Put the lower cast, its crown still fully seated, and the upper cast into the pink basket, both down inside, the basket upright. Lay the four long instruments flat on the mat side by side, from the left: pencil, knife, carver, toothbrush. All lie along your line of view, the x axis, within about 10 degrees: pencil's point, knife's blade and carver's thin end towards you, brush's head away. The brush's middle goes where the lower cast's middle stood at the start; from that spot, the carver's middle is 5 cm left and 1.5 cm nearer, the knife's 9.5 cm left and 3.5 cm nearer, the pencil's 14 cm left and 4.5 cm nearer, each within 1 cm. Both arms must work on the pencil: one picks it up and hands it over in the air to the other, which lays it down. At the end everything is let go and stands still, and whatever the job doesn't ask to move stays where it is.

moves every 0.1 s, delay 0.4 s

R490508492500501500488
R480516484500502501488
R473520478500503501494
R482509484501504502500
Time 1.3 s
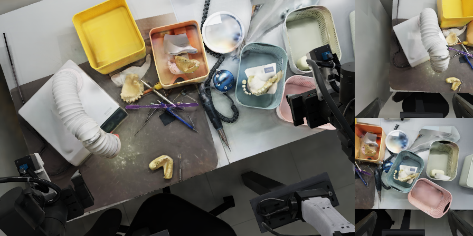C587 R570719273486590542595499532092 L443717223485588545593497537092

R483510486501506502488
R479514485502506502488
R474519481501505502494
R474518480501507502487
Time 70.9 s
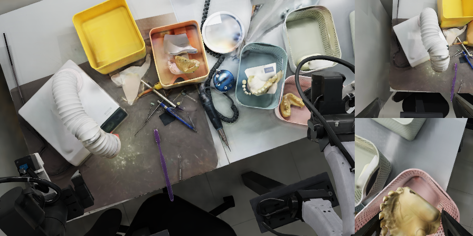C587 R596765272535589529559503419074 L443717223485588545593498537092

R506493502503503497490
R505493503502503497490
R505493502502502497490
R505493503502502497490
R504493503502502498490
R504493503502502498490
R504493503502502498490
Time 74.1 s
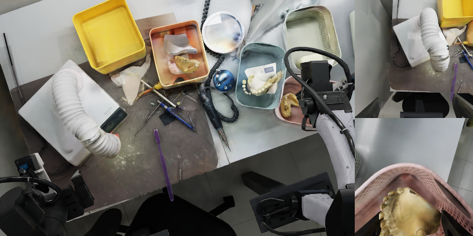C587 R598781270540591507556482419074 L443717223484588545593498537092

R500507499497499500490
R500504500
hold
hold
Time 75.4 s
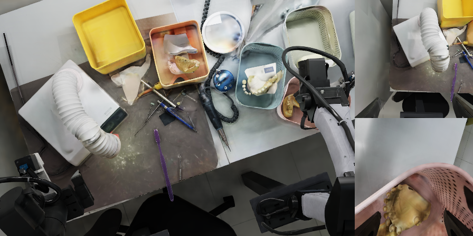C587 R598784269541591502556476421081 L443717223484588545593498537092

R499501498
R500501498
R500501498
R499501498
R499501498
R499501498
R499501498
R499501498
R500501498
R500501498
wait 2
R500485502507500500500
R501469505514501500500
R501455505520501500500
R501450504523501500500
R500449502523500500500
R499448503523500501500
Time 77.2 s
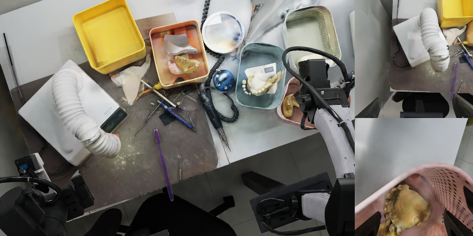C587 R598783269541591505557479420081 L443717223484588545593498537092

R485462500517493500490
R471477496512485498490
R460492493506480497485
R457498492504479496489
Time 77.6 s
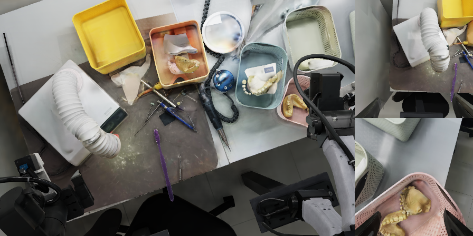C587 R598767272540587529557501418081 L443717223484588545593498537092

R470498495503485496494
R470498495503485496489
R466497495503484496489
R471497495503486497494
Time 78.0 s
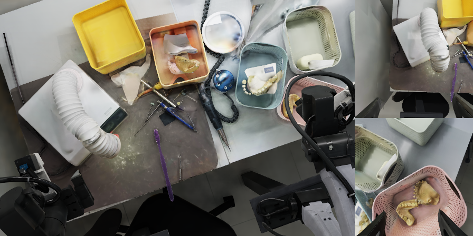C587 R587760270532582547571512431061 L443717223484588545593498537092

R471498495503486497488
R466498494504484496489
R471498495504486497495
R471500495503485496491
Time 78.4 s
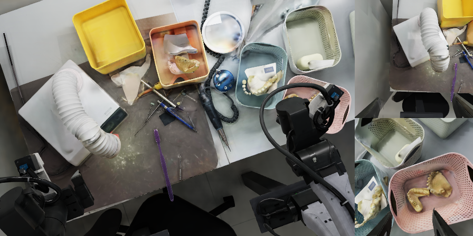C587 R577760269526581552581511443051 L443717223484588545593498537092

R467502494503483496491
R473501495502486496495
R472506495501485495493
R468509495502482495494
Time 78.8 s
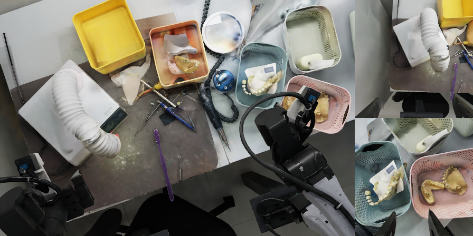C587 R567761267519579558590510458038 L443717223484588545593498537092

R475508495501485495500
R474508493501483495500
R468508494502480497500
R462511493503476497494
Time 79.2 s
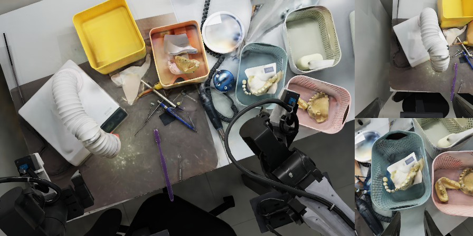C587 R557762266509577563596509474027 L443717223484588545593498537092

R462513491502475496494
R462515490502474496500
R462515490502473496500
R464516490502472496500
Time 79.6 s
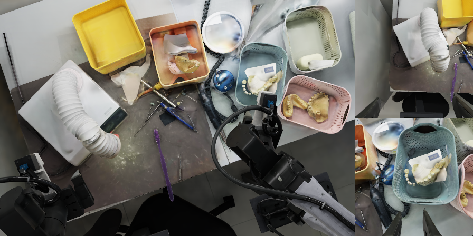C587 R545764265497574567599509495023 L443717223484588545593498537092

R463517489502471496500
R463516488502471496500
R462515488502471496500
R461513488503471497500
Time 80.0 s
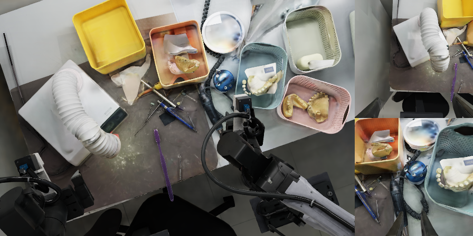C587 R533768265480571568598508520021 L443717223484588545593498537092

R460513488503471497500
R461513487503471497500
R464512488503473498500
R470510488502478498500
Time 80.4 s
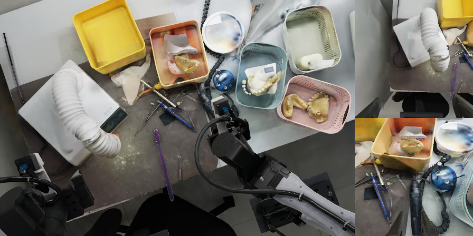C587 R524771264466568565591507541021 L443717223484588545593498537092

R478512488501482498500
R482512490501486499500
R485512491500489500500
R489513491499491499500
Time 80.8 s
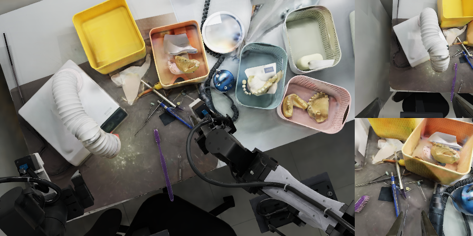C587 R513774264451565559579503562021 L443717223484588545593498537092

R490512491499492499500
R490510492500492499500
R490510492500492499500
R490510492499493500500
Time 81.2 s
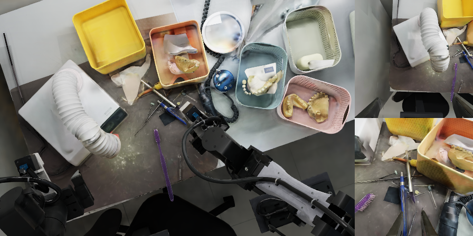C587 R508778263445564554571501571021 L443717223484588545593498537092

R492508493499494500500
R494505493499495500500
R495503493499496500500
R496502494499497500500
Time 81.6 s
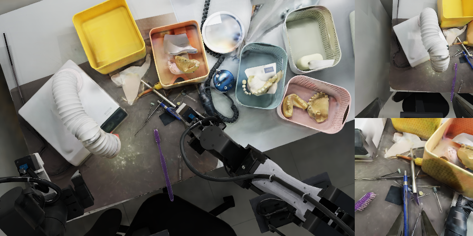C587 R506780263443563552567500574021 L443717223484588545593498537092

R496502494499497500500
R496502494499497500500
R496502494499497500500
R496502494499497500500
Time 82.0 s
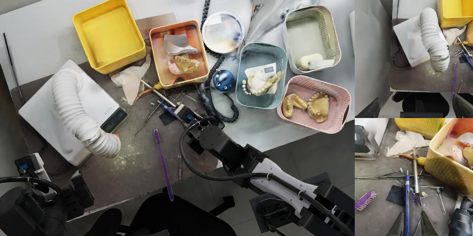C587 R506781262442564551566500575021 L443717223484588545593498537092

R496502494499497500500
R496502495
R496502495
R497501497
R498500498
R498500499
R498500499
hold
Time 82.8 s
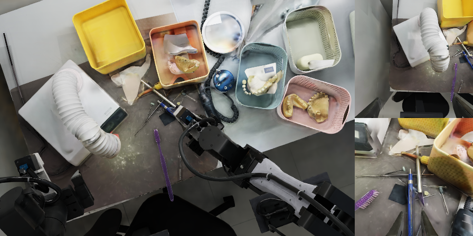C587 R506782261441564549565500576021 L443717223484588545593498537092

R498499499
R498499499
hold
R498499499
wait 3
R499502500
R500505500499500499500
R501509499
R501509499498500498500
R500508499
R499507500499499499500
R500507499
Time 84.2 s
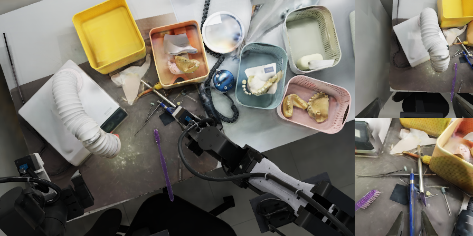C587 R505783261441564549564501577021 L443717223484588545593498537092

R501508499499499499500
R502508499498500498500
R503509499498500497500
R503509499498500497500
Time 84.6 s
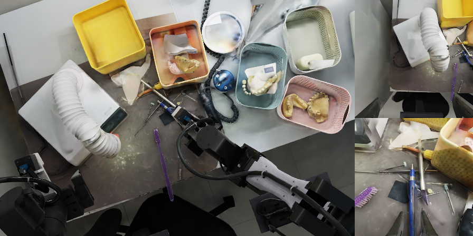C587 R505785261442566548564501577021 L443717223484588545593498537092

R503508499498500497500
R503509499498500497500
R503509499498500497500
R503509499498500497500
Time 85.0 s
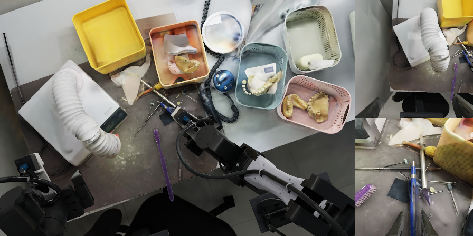C587 R505787260442567546563501577021 L443717223484588545593498537092

R500500500500500500500
hold
hold
hold
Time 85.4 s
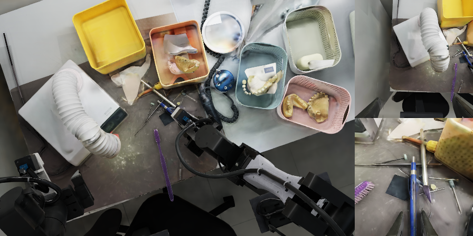C587 R505789260443569546563501577021 L443717223484588545593498537092

R500501500500500500479
R500501500500500500479
R501501500500500499494
R501501500500500499494
R501501500500500500494
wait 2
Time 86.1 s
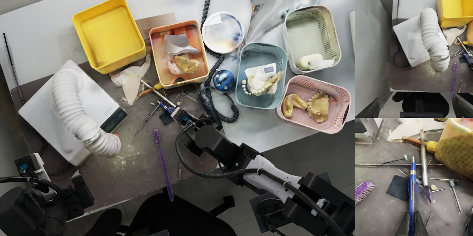C587 R505789260443568546563501578006 L443717223484588545593498537092

hold
hold
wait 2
R501486497499501502494 L512506505502501496486
R500471495498502504494 L525513510504501491486
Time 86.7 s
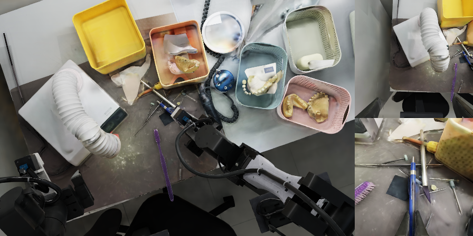C587 R505789260443568546563501578006 L443717223484588545593498537092

R498456494499503507494 L536518513505502487493
R492455498500504510494 L532513510505501488500
R494464498498506511494 L533512511506500487486
R498475496495509511494 L536515514506500485486
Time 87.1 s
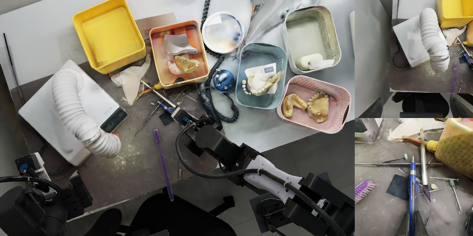C587 R507788259445571544563501578006 L445719224486588546593496536079

R502480493493511512494 L541519515506501483494
R503482493492512513494 L543519515506501482489
R503485493492512513494 L543519515505500481489
R501483495492513513494 L543518514505500481495
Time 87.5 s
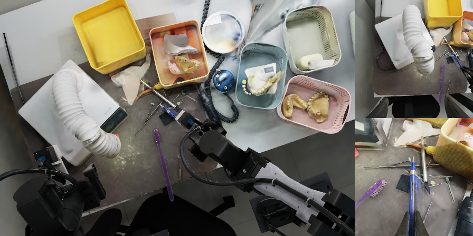C587 R507780256441568544565507575006 L455724229497586551593484533065

R501482496492513514494 L543519514505500481493
R501481497492514514494 L543519513505501481493
R502483497492514514494 L543518512504501481500
R501483498493514514494 L542518512504501482500
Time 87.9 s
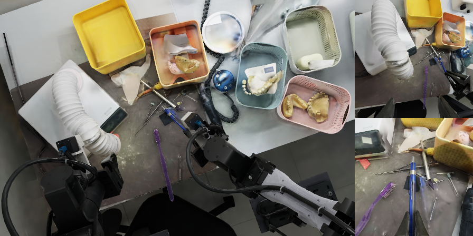C587 R507778253438565544570519569006 L465730235509582556591471529055

R502483498493514514494 L542518512504501482500
R502482498493514514494 L541519512504501482500
R502482499492514514494 L541520511503501482500
R502482499492514514494 L540521510502501482500
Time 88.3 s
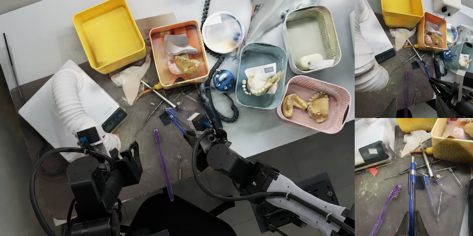C587 R507774251436562545573533560006 L478736242522575562586455524048

R502483499493514513494 L539522510501501483500
R502486500495511511494 L528519505498500487500
R503487501495511510494 L524523502496500490500
R503488501495510509494 L521522503497500492500
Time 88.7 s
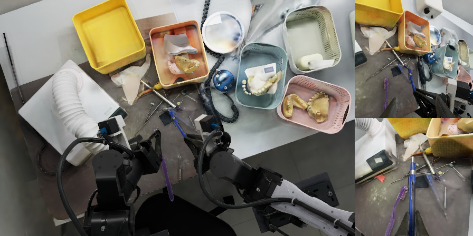C587 R507772249434558547575545549006 L490741249534564569579441516048

R502486501496510509494 L520523503498500493500
R502488501497509508494 L516523502497500495500
R503490501497508507494 L512521500497499496500
R504491502498507506494 L509518501497499497500
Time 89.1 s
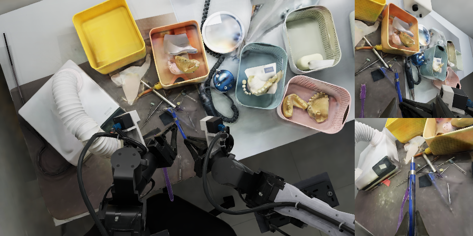C587 R507769247433555549574555539006 L499745252542556571571431512048

R503490502498507505494 L508516500497499498500
R502488501497508507494 L505513500497499499500
R502487500496509509494 L502511499
R503485500495511510494 L500509499
